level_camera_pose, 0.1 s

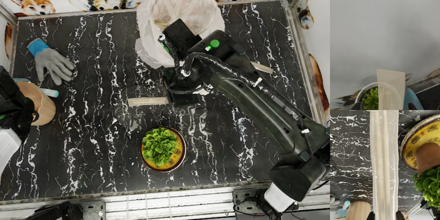R 4 563 173, -38 92 -13, 29 -1 -96, 20. L -515 555 186, -89 34 31, 32 -3 95, 46. Camera 746, -1 97 24, 100 1 0
R501641293462592487529499404020 L371639296411534531532497595046

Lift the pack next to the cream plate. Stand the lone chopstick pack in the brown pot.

R501641293462592487529499404000 L373639296412536531533499594046
